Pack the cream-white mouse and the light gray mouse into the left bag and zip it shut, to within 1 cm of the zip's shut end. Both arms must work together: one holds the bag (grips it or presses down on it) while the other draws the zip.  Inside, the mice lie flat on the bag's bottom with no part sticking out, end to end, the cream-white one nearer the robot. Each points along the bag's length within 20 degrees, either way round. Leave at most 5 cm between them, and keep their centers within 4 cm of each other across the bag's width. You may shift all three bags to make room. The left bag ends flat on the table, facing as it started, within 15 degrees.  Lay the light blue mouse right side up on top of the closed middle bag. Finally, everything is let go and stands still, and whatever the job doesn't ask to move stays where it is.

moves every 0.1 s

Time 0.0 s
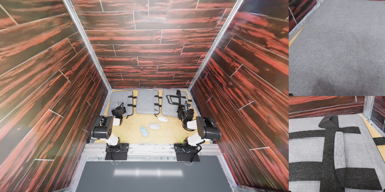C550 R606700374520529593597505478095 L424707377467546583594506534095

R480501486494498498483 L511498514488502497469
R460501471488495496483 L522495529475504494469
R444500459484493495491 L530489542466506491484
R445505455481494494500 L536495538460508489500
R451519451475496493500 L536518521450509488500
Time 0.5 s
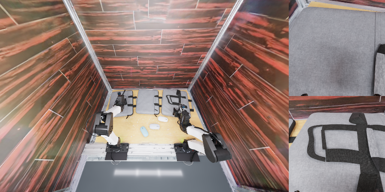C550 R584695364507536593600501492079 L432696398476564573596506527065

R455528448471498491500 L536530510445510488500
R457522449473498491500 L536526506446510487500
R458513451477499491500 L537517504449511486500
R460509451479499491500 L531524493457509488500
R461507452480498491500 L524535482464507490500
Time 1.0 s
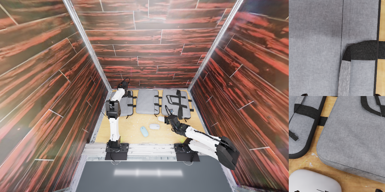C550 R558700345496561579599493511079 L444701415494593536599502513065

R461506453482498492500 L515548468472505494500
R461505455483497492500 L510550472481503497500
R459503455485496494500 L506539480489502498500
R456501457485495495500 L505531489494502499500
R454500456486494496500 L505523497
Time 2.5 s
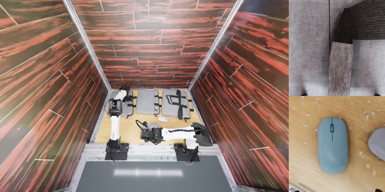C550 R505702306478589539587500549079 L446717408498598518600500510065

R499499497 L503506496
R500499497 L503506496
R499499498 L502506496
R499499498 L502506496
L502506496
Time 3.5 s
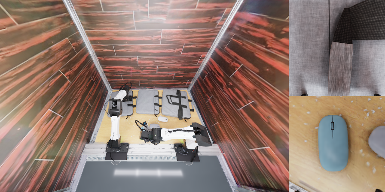C550 R505701305480590538587498549079 L446718408498598518600500510065

R494514507500499501500 L501504498498500500465
R488529514 L500502499498500500465
R483542520500498501500 L499502499498500500460
R484549523 L499502499498499500469
R484544521501497501500 L499503498498499500480
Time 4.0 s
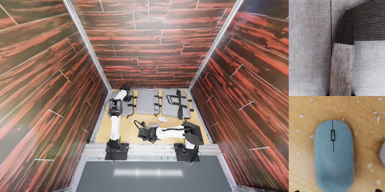C550 R502714310482591538587497549079 L446717408498598518600501509017

R484538518501496503500 L499502498498500500484
R486528515501496504500 L495502484498498499484
R490522512501497503500 L491502470498497500484
R493516508501498502500 L488501457497496500490
R496513507 L484500450496494500490
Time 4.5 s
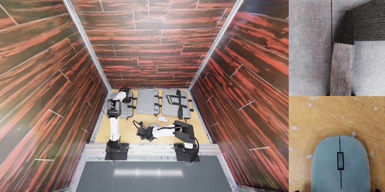C550 R497724314480590538586498551079 L446718402498598521600500509017

R499510506 L482500449496493500490
R500508506 L481501448496492500490
R501506504 L479500448496491500490
R502505503 L478500448495490500490
R503505503 L477500447495490500490
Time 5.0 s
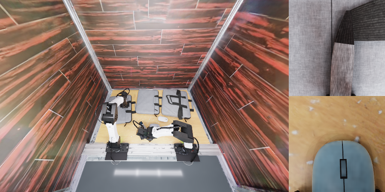C550 R496725315479590538586499551079 L442717385498598521599500511017

R503505503 L477500446495489500490
R503505502 L479500450495489500490
R504505502 L481499455495490500490
R504505501 L484499464495491500490
R504504500 L486499469495492500490
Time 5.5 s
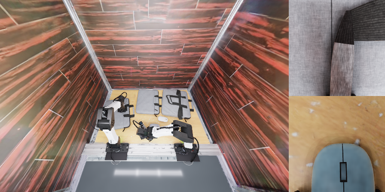C550 R496725316478589539586499551079 L438717372497598521599499516017

R504504500 L488499476495492500490
R504504500 L489499480495493500490
R504504499 L490499483495493501490
R504504499 L490499483495493501490
R504504499 L490499483495493500490
R504504499 L490499483495493500490
R504504499 L490499483495493500490
R504504499 L491499483495493501490
R504504499499500499466 L491499483495493501490
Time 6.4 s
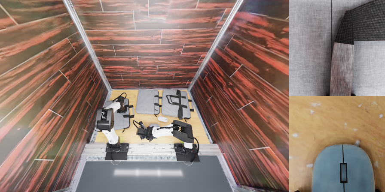C550 R496725316477589539586499552071 L437717371497598521599499516017

R504504499499500499466 L490499483495493501490
R505504498498500499482 L490499483495493500490
R505504497498500499490 L490499483495493500490
R505504498498500499490 L490499483495493501490
R505504498498500498490 L491499483495493501490
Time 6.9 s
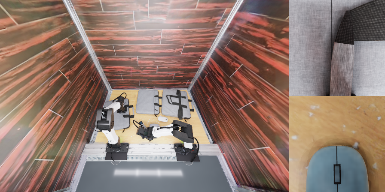C550 R496725317477589540586499551057 L437717371497598522599499516017

R505504498 L491499483495493501490
R505504498 L490499483495493501490
R505504498 L490499483495493501490
R505504498 L490499483495493501490
R505480498 L490499483495493500490
R505456498 L490499483495493501490
R506442507 L491499483495493501490
R501430517500502502490 L490499483495493501490
R502442540501504503490 L490499483495493501490
R508461555501505502490 L490499483495493501490
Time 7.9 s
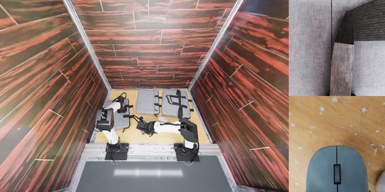C550 R498711324480591537588500548057 L437717371497598522599499516017

R513477565501506500490 L490499483495493501490
R512483568501505500490 L490499483494493501490
R506484568502503501490 L490499483494493501490
R504486568502503501490 L490499483494493501490
R503486568502503501490 L490499483494493501490
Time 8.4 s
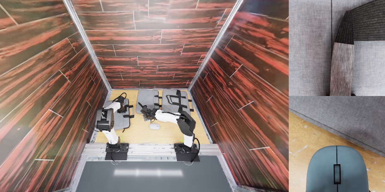C550 R506708353486591539593499537057 L437717371497598522599499516017

R503485568502503501490 L490499483494493501490
R504485569502503501490 L490499483494493500490
R506485569502503501490 L490499483494493501490
R506486568501503501490 L490499483494493501490
R506487567501504501490 L490499483495493501490
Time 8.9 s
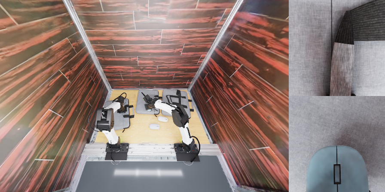C550 R510707382488591541596500528057 L437717371497598522599499516017

R504498551 L490499483494493501490
R503509536501501500490 L490499483494493501490
R501517515 L490499483494493501490
R494518506 L490499483494493501490
R491511505503498502490 L490499483495493501490
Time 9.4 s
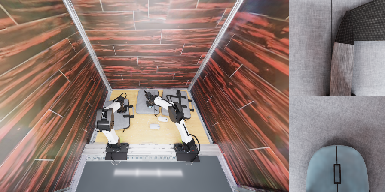C550 R514716393491592539597499525057 L437717371497598522599499516017

R491508505504499502490 L490499483494493501490
R491504505504499502490 L490499483494493501490
R493506503 L490499483494493501490
R495505501 L490499483494493501490
R496505500 L490499483494493501490
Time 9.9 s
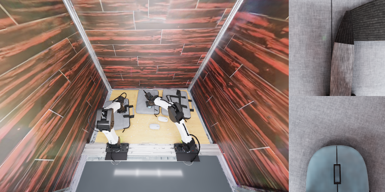C550 R512717395489590542597500525057 L437717371497598522599499516017

R496505499 L490499483494493501490
R497505499 L490499483494493501490
R497505498 L490499483495493501490
R497504498 L491499483494493501490
R498504497 L490499483494493501490
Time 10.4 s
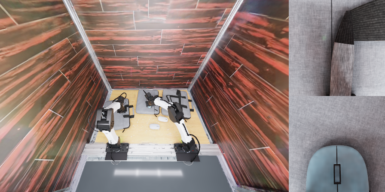C550 R512717396489590543597500525057 L437717371497598522599499516017

R498504497 L490499483494493501490
R499504497 L490499483494493501490
R499503497 L490499483494493501490
R499503498 L490499483494493501490
R499503498 L490499483494493501490
R499503498 L490499483494493501490
R499502498498500500521 L490499483494493501526
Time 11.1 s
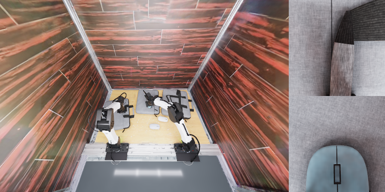C550 R512717396490589543597499525059 L437717371498598522599499516019

R499501498499500500521 L490499483494493501526
R500501498498500500514 L490499483494493501520
R504501499 L487499483494494502500
R505488492 L487481483494494502500
R507474485 L487464483494494502500
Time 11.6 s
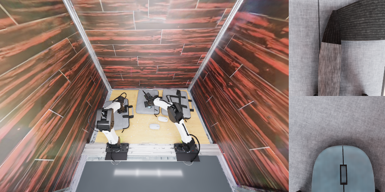C550 R511717395489589544597499526076 L438717369499598519599497517041

R497470470496503502460 L476457485497496503540
R487466457494505505460 L465451496503498503540
R472467447492509510474 L447458508511502503529
R463468445491512513475 L435468512514506503510
R460468446491514515475 L437476513515509504505
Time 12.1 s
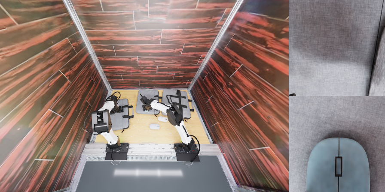C550 R501716377488593534597505522057 L422711365499599515598499519089

R459469447490516516490 L445479515516510504500
R459469448489517517490 L462480516515510504500
R458470447488518517490 L472481515513509504500
R456470445487517517490 L482482513510506504500
R455471444486517516490 L488483510508503503500
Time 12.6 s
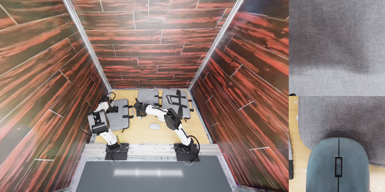C550 R484714356480595524598519506057 L411710367500597524600498509089

R454473445486517516490 L490484509507501503500
R453474449486518515490 L490484508507500503500
R453477454487519514490 L490484508507499503500
R454478456487519513490 L490484507506498502500
R455478455486519513490 L491485506506498502500
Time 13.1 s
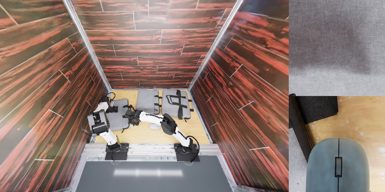C550 R465714332471595510594531487057 L409710368499597525600499507089

R454476454486518513490 L494485506505499502500
R458475461487517512490 L496486506505499502500
R463475468489516511490 L498489505504500501500
R473476479491513508490 L498493505
R480479485493511507490 L499497503
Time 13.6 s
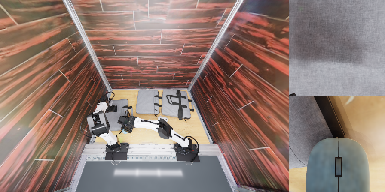C550 R451712317464593503588536470057 L408707369498596529600500508089

R488481492495508505490 L499499502
R493482497497505504490
R495483500498503504490
R495483501499502504490
R495482502499502504490
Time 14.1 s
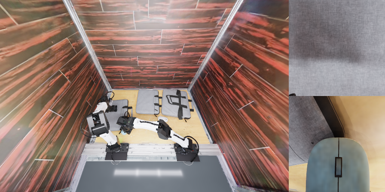C550 R449712315463593501587535464057 L408706370498595530600500508089

R495482502500502504490
R496483503501502504490
R497486504501502504490
R498487504501501503490
R498488504502501503490
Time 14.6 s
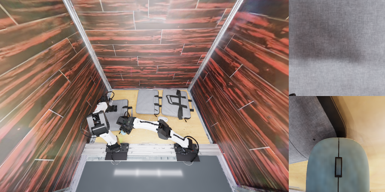C550 R449711314462592500586535463057 L408706370498595530600500508089

R498488503502500503490
R498488503502500503490
R498489503501500503490
R498490503
R499493503
R500497502
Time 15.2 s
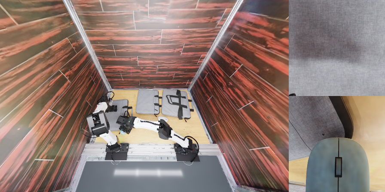C550 R448708314459591501585538463057 L408706370498595530600500508089

R501501502
R501501501
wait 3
R516500520505497497490
R531499539510493495490
R544498556514490493490
R546494566517489493490
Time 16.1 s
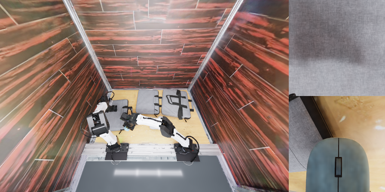C550 R458708325464593505588535469057 L408706370498595530600500508089

R544493565518487493490
R543496560518484491490
R543499557517483489490
R544500556517483488490
R545501556516483488490
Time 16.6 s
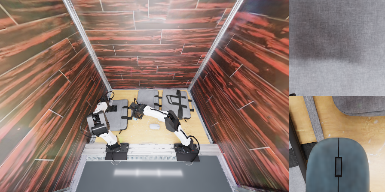C550 R477705350472594519594531488057 L408706370498595530600500508089

R547500557516483487490
R546498559516483487490
R545497559516483487490
R545498558515483486490
R545498558515483486490
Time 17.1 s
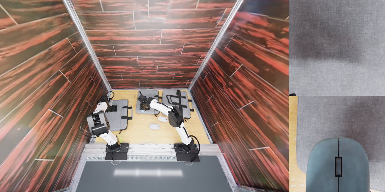C550 R497704374481593531598517507057 L408706370498595530600500508089

R543499557514484486490
R541499557513484486490
R530512544511486488490
R518524533509488490490
R506538518505492493490
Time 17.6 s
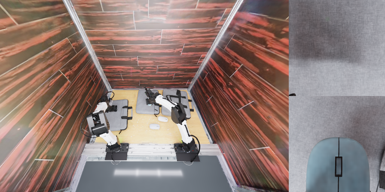C550 R513703393488590542598503521057 L408706370498595530600500508089

R498548506501494495490
R496547503499496496490
R496544503499498497490
R496537502499498498490
R497532501
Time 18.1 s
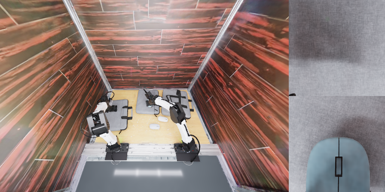C550 R512711394488589543597501525057 L408706370498595530600500508089

R497528501
R498526500498499497490
R499526499498499497490
R499526498497499497490
R500526498497500497490
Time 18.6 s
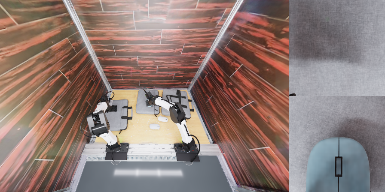C550 R512712394487589544597502525057 L408706370498595530600500508089

R500526498497500497490
R500523497497500497490
R500514497
R499505498
R499505498
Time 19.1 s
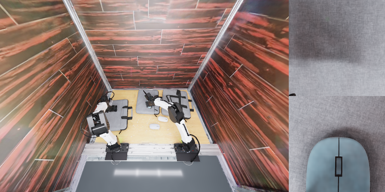C550 R512717394489590543597500525057 L408706370498595530600500508089

R500505498
R499503498499499499524
R499501498499499500524
R500500498499499500520
R502499498
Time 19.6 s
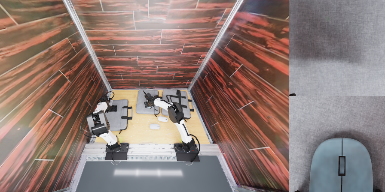C550 R511717394489590543597500526079 L408706370498595530600500508089

R503481496
R503462494
R504445491
R502430491
R490436478
R479444464
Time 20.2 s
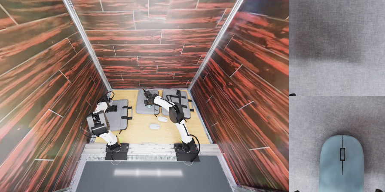C550 R510707391490591540596498527080 L408706370498595530600500508089

R467459451
R461470445
R461476446501504503500
R465478449501506503500
R467480451499510506460
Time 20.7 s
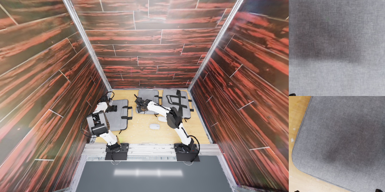C550 R491705369489592538595499531070 L408706370498595530600500508089

R467481452496513509460
R465485452492517513469
R464491451487520515490
R464499448482522516495
R463503445479522517500
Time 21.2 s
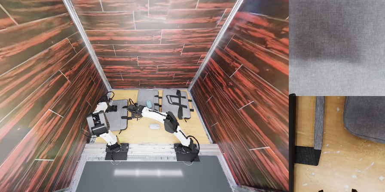C550 R474704349480593532598516514031 L408706370498595530600500508089

R462502442477523517500
R460499442476523517500
R457497442475523517500
R458497442474522516500
R463497448476520514500
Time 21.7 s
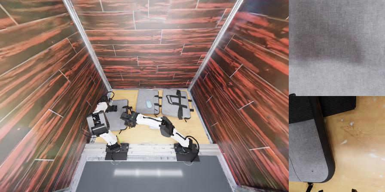C550 R457709326468594513593533485031 L408706370498595530600500508089

R467495455478518512500
R474492468483515510500
R479489478486512509500
R487487489491509506500
R492486495494506505500
